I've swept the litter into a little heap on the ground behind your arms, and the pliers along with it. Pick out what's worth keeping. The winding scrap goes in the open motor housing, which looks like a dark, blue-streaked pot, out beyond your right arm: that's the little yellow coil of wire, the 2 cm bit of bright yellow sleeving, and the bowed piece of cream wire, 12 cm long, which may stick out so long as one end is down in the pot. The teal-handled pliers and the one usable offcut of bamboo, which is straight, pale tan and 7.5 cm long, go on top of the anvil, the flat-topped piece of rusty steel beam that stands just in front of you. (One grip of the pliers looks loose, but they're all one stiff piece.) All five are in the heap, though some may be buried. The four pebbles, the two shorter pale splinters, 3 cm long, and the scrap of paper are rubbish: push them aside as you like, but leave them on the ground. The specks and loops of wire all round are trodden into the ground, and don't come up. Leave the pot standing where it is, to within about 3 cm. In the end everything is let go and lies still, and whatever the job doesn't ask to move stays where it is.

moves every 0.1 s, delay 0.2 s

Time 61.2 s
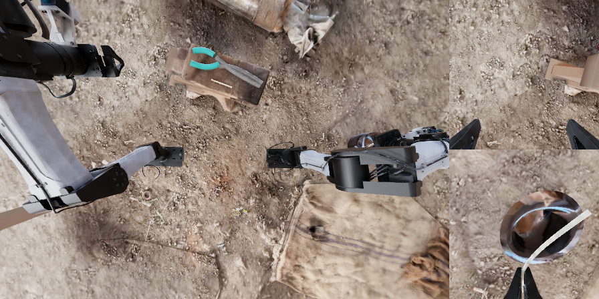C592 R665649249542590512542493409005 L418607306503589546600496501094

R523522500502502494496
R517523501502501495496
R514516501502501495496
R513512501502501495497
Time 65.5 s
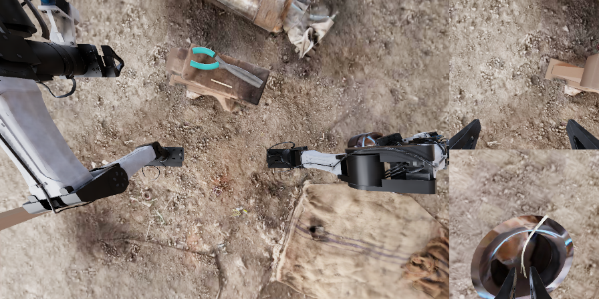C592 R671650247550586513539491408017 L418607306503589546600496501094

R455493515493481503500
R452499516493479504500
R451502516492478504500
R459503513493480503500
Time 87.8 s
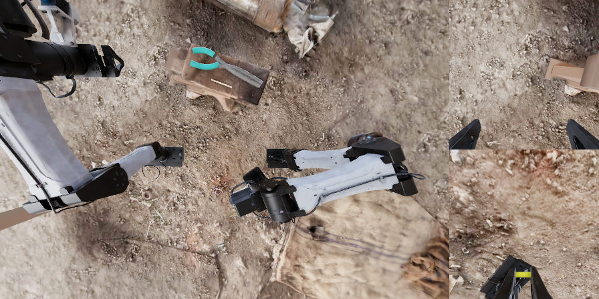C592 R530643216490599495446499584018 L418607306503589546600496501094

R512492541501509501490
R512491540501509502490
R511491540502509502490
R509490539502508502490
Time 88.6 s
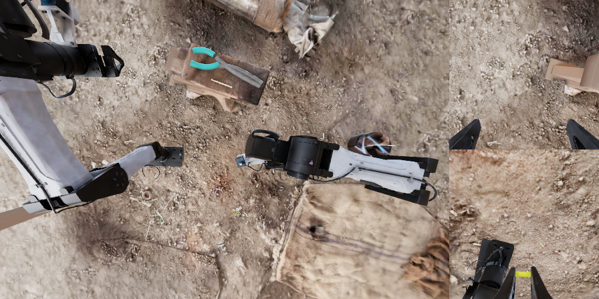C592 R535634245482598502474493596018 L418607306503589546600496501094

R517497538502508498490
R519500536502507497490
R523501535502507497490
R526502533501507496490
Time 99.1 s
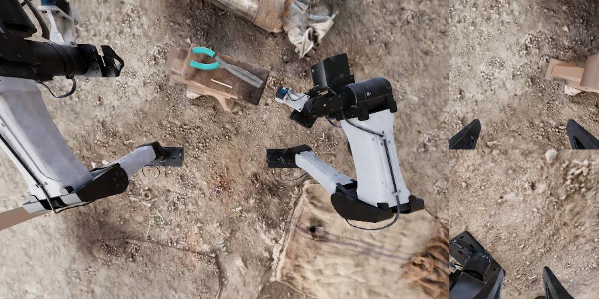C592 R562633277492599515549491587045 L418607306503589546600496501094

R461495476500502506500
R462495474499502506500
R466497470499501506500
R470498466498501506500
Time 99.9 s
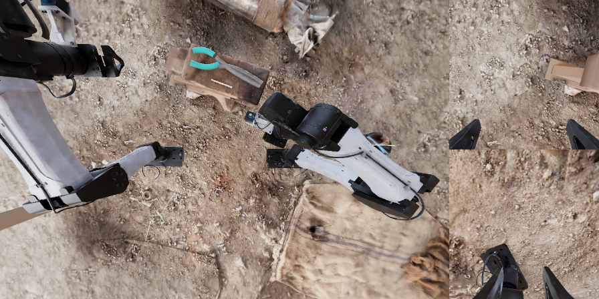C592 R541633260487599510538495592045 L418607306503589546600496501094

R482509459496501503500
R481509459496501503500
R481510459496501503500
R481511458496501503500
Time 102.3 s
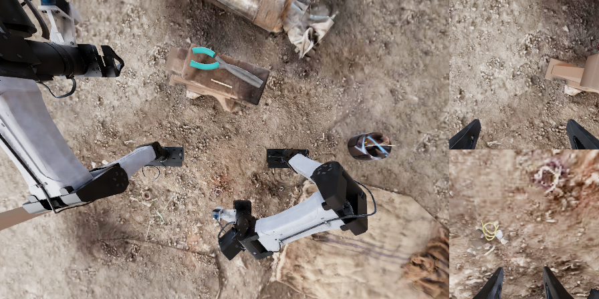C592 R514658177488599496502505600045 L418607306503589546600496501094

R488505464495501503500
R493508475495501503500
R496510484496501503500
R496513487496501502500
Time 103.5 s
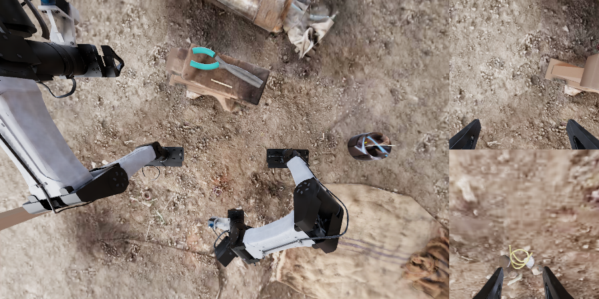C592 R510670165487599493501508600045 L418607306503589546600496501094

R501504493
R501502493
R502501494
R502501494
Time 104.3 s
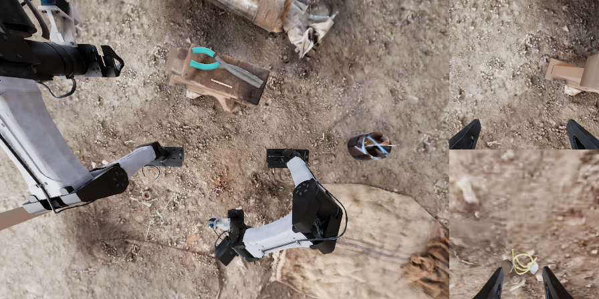C592 R510671164486599492501509600045 L418607306503589546600496501094

hold
hold
hold
hold
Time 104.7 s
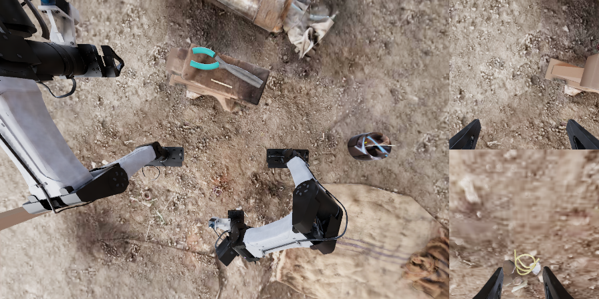C592 R510672163486599491501510600045 L418607306503589546600496501094

R500507501502500498500
R500512501504500497500
R500516501505500497500
R499513500504500497500
R498507498
R496504497502500499500
R496502497
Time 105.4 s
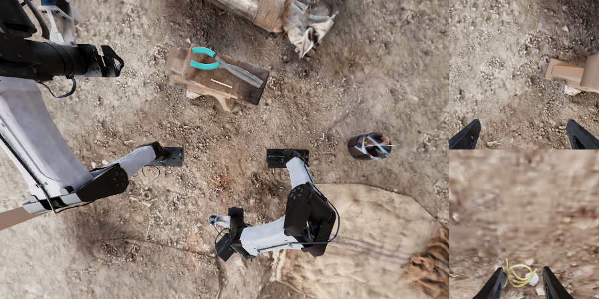C592 R511678164490599495502505600045 L418607306503589546600496501094

R497503498
R498504499
R498503499502500499500
R498504499
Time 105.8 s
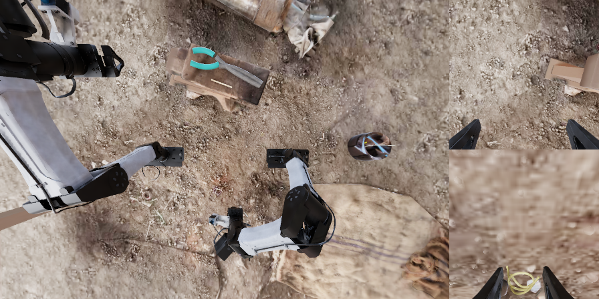C592 R511679164491600496502504600045 L418607306503589546600496501094

R499503500
R499503500
R499503500
R499503500
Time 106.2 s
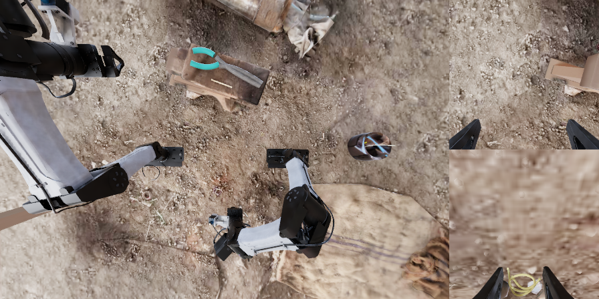C592 R510680163491600497502504600045 L418607306503589546600496501094

R499503500
R499503500
R499503500
R499503500
R499503500
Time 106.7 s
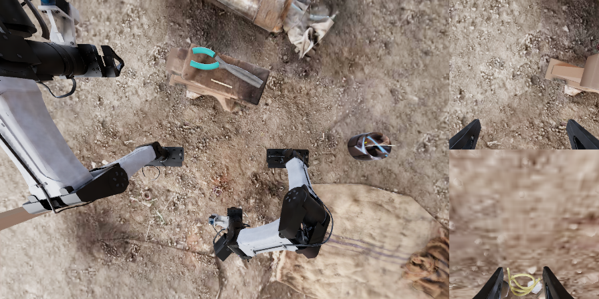C592 R510680163492600497502503600045 L418607306503589546600496501094

R499503500
R499503500
R499503500
R499503500
R499503500500500501460
R499503500500500501460
R500503503501500500468
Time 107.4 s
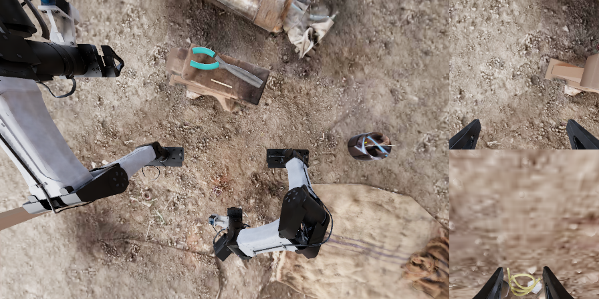C592 R510680163492600497502504600033 L418607306503589546600496501094

R500503503501500500468
R500503503501500500468
R501498503
R501493503
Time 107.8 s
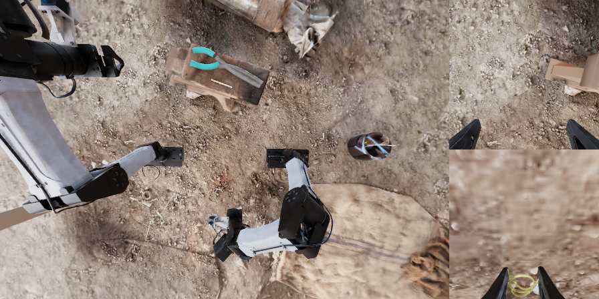C592 R510680163492600497502503600033 L418607306503589546600496501094

R501479505
R502466508
R505455515
R505446520
R503451517498500502490
R500461512498499503490
R500474508
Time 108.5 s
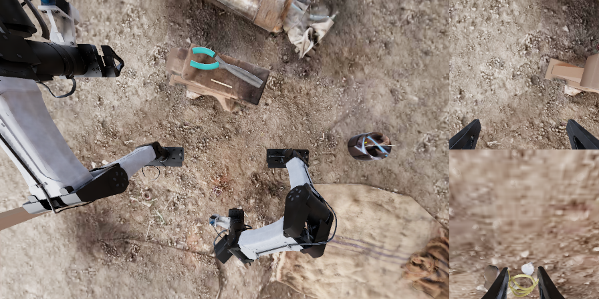C592 R512674166494600499502501600033 L418607306503589546600496501094

R501480505
R500480504
R499480503
R498481502498499502490
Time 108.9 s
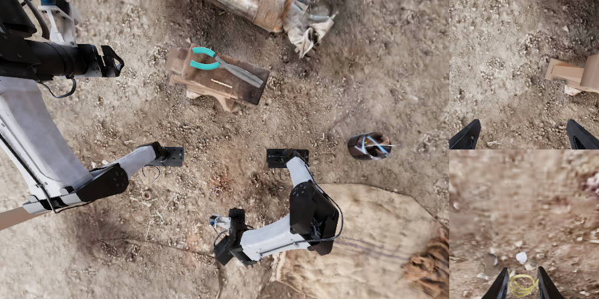C592 R513671168494600500502500600033 L418607306503589546600496501094

R497484501498500502490
R497491500
R499497500
hold
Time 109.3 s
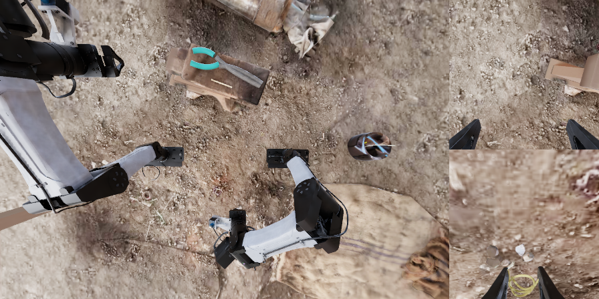C592 R512666168492600498501502600033 L418607306503589546600496501094

hold
hold
R503496512499504500490
R507491526499507500490
R511487538500512500490
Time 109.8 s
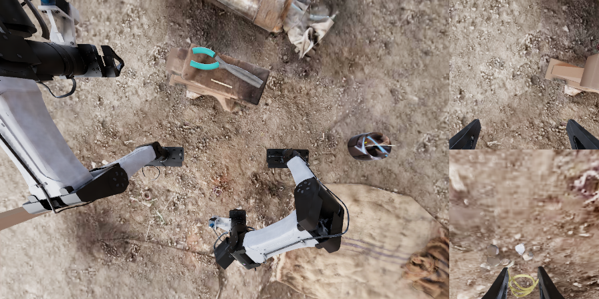C592 R512665169492600498501502600033 L418607306503589546600496501094

R513486541500515499490
R515489541501516498490
R517492542501517497490
R518493543502518497490
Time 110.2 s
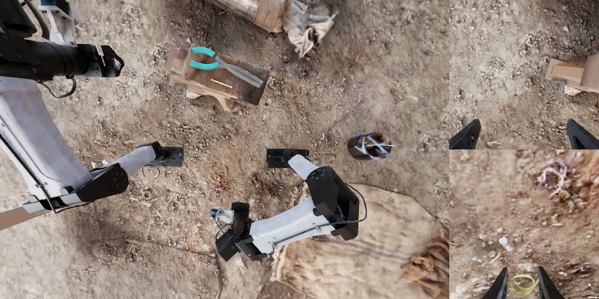C592 R514659180490599497512504599033 L418607306503589546600496501094

R518492543502518497490
R518492543502518497490
R519492543502518496490
R519493543502518496490
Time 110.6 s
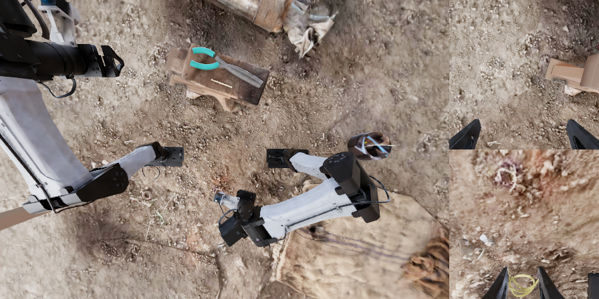C592 R518654195489599498531505595033 L418607306503589546600496501094

R520493543502518495490
R521493543502517495490
R521494542502517495490
R522494542502517495490
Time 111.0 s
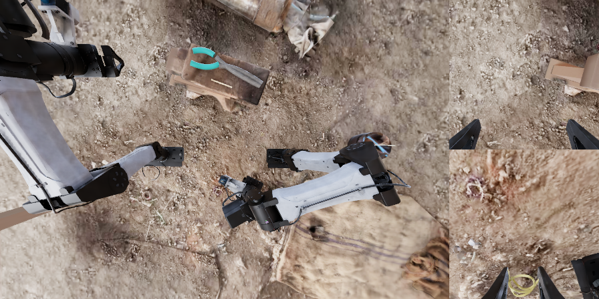C592 R521649208489599500546505589033 L418607306503589546600496501094

R522494541502516495490
R522494541501516495490
R523494540501515495490
R523495540501514496490
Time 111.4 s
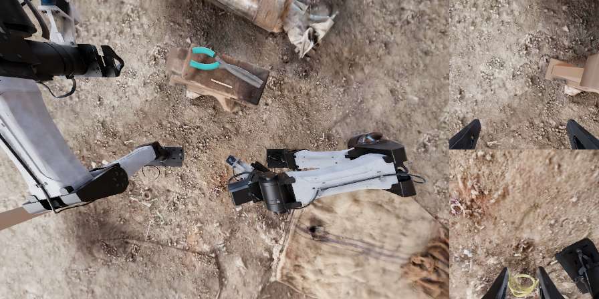C592 R526643224489599502565506576033 L418607306503589546600496501094

R523495538501513496490
R522495538501512497490
R521494537501512498490
R519493537501512500490
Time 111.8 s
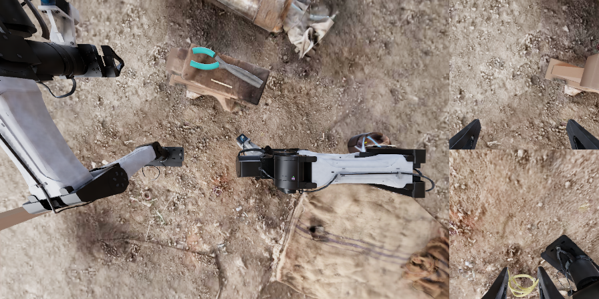C592 R531639238489599505579506561033 L418607306503589546600496501094

R518491537502511501490
R517489537503511501490
R515489536503510501490
R516490536503510500490
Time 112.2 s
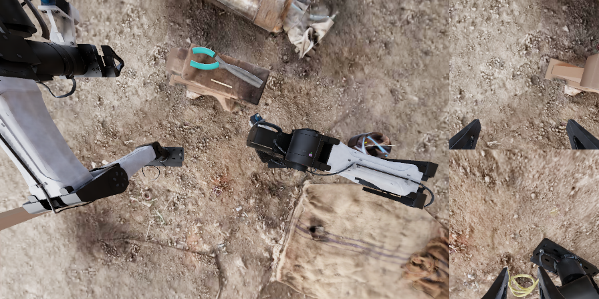C592 R538636252488599510589506546033 L418607306503589546600496501094

R518492537502511500490
R519492536502511499490
R523496533501511498490
R527500530501510498490
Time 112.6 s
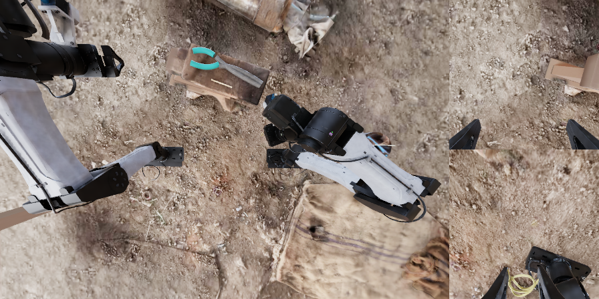C592 R545632265489598516596507529033 L418607306503589546600496501094

R530503527500510497490
R533503523500510497490
R535503520500510497490
R536503519499511497490
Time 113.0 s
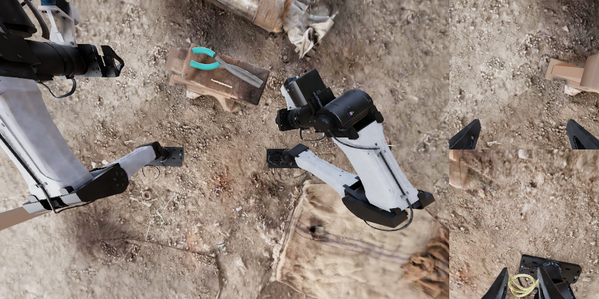C592 R557631275493598519599505512033 L418607306503589546600496501094

R538503514499511498490
R539504510499511498490
R540504507499511498490
R540505502498510498490
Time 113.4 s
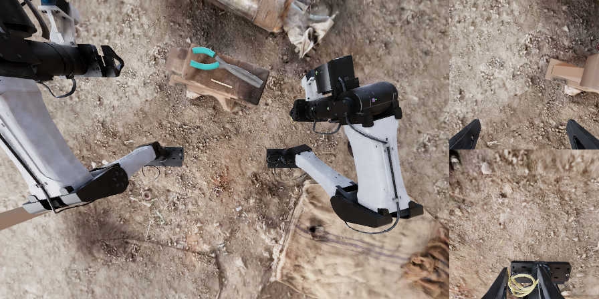C592 R571631280499598520600502494033 L418607306503589546600496501094

R540507497498510498490
R539509494497510498490
R539511491496510499490
R539512490496510500490
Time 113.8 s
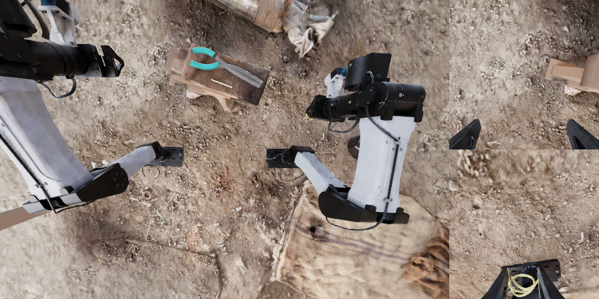C592 R584631280505598520598500478033 L418607306503589546600496501094

R539513490495511500490
R538514490494510502490
R538515491494510503490
R540515491495511503490
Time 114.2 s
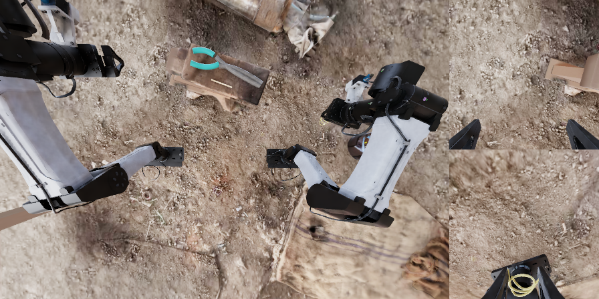C592 R601633275510598515591497459033 L418607306503589546600496501094

R540513491496511503490
R541512491497511503490
R542511492498511503490
R543510493499511502490
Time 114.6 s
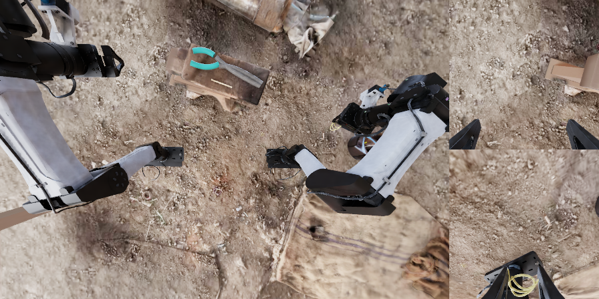C592 R612637270508599507584497446033 L418607306503589546600496501094

R543510492500511502490
R543510492500512501490
R544510491501513501490
R545511491501513500490
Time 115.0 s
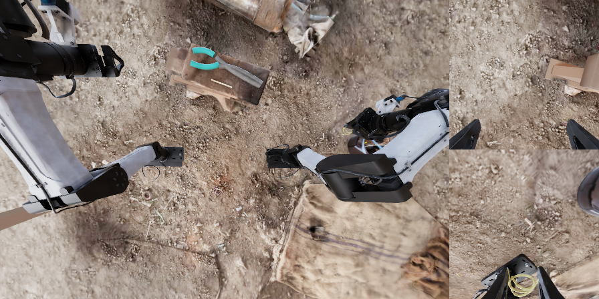C592 R626639264506600503574498433033 L418607306503589546600496501094

R545512491501513500490
R545512491501513500490
R545512491501514500490
R545512490501515500490
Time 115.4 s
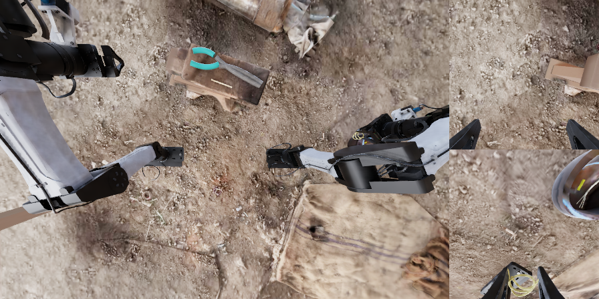C592 R641642259506600501561497421033 L418607306503589546600496501094

R545513489501515500490
R545514489501514501490
R545514488501514501490
R542520489501511501490
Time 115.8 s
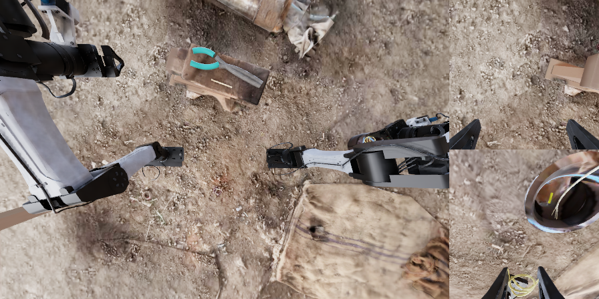C592 R654643254507600500551497414033 L418607306503589546600496501094

R539527490501508501490
R534530491501506501490
R525535496501504501490
R515536500
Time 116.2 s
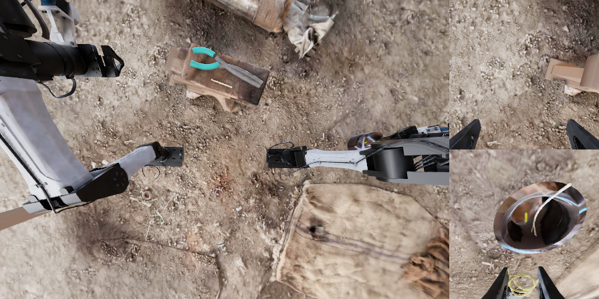C592 R668649249506600500540497409033 L418607306503589546600496501094

R508535503
R503531503
R503529503
R503528503
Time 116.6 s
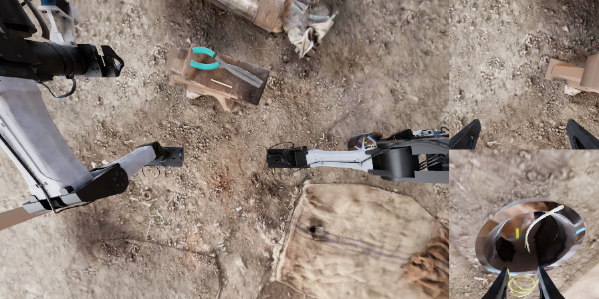C592 R671656248507600499539497408033 L418607306503589546600496501094

R502528503
R501527503
R500525502
R499522502
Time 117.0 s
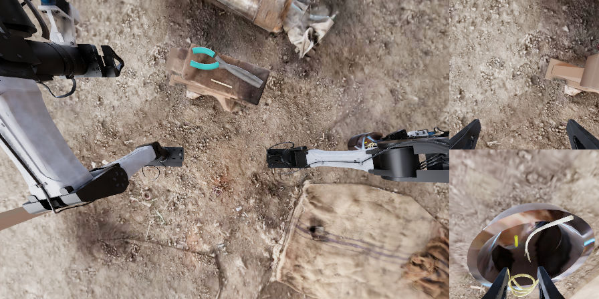C592 R672660248508600500539497408033 L418607306503589546600496501094

R499523502501501503490
R499523502501501503490
R498523502501501503490
R497521502501500503490
